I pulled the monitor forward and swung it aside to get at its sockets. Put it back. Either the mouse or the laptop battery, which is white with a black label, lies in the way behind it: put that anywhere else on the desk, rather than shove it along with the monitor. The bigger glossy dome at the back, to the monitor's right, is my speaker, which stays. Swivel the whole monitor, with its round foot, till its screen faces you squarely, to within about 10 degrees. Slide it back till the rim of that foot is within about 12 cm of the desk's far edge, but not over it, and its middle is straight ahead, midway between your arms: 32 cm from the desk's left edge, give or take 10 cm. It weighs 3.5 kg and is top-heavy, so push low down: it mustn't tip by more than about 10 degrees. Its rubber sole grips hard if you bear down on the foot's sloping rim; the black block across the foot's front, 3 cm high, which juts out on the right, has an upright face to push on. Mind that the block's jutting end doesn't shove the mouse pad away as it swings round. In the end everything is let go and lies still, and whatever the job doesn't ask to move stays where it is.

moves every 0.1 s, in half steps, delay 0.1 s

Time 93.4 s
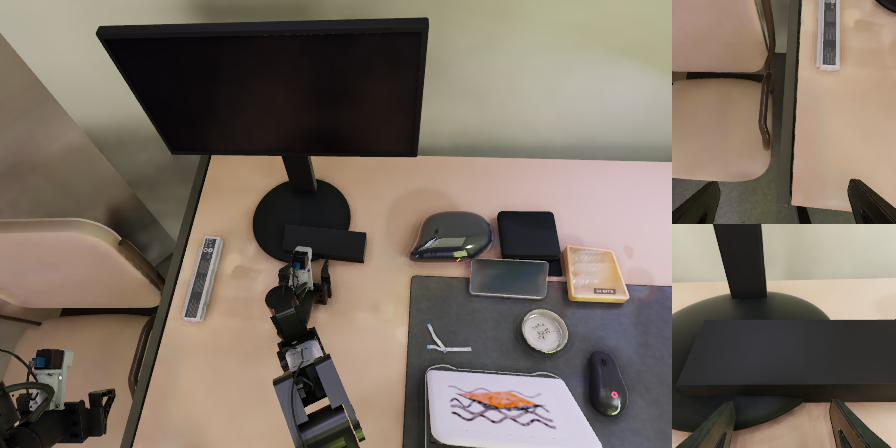C560 R463739366519524595598501481067 L369703285503579561600498498090

R493450438498494500500
R490422433497488505511
R496400420491482505512
R495380412491478509515
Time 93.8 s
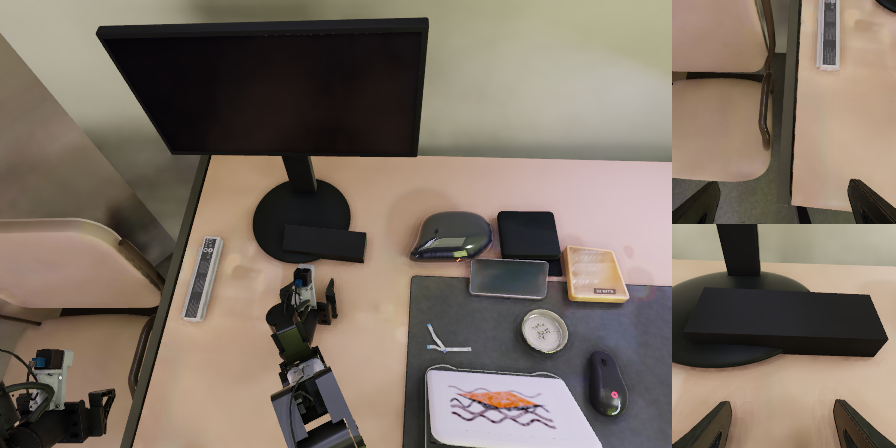C560 R466739353518533593598495483075 L369703285503579561600498498090

R488366419496476515510
R486394433498478514509
R486424445496480513505
R483456466499486510500
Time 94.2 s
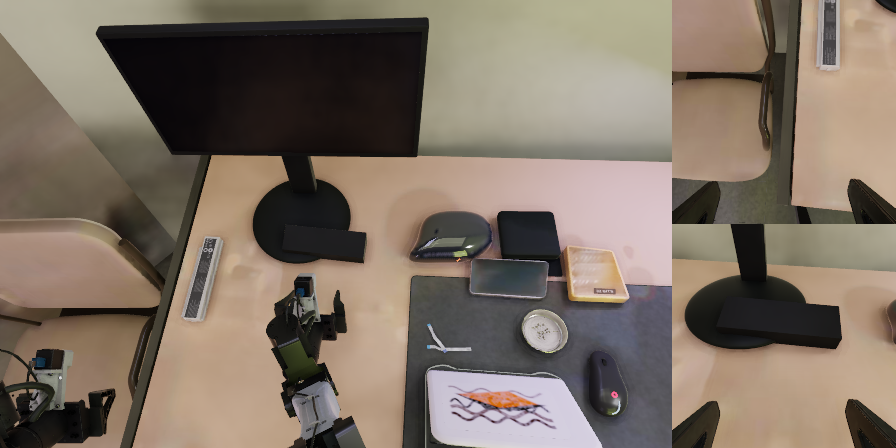C560 R467723340509540591600497491090 L369703285503579561600498498090

R485470482501490510500
R486476490503492508500
R487476492503494508500
R489474494505494507500
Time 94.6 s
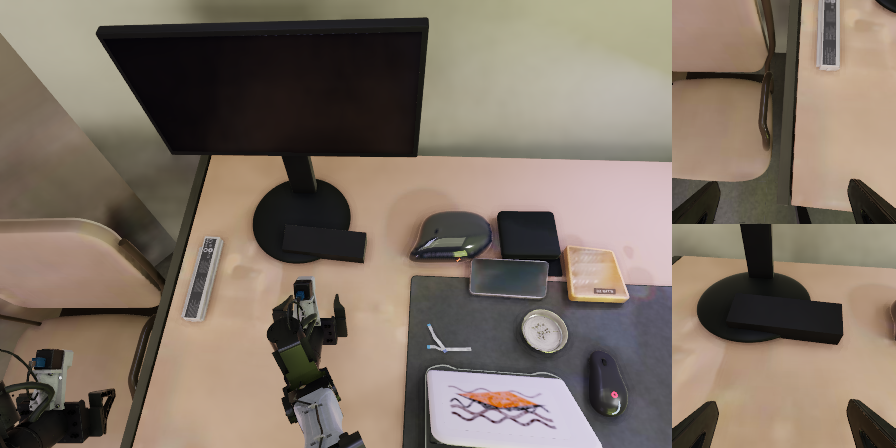C560 R467722338506542591600498494091 L369703285503579561600498498090

R489472494505496507500
R489472494505496505500
R489472496505496505500
R489470496505496505500
R489470496507496507500
R489470496507496507500
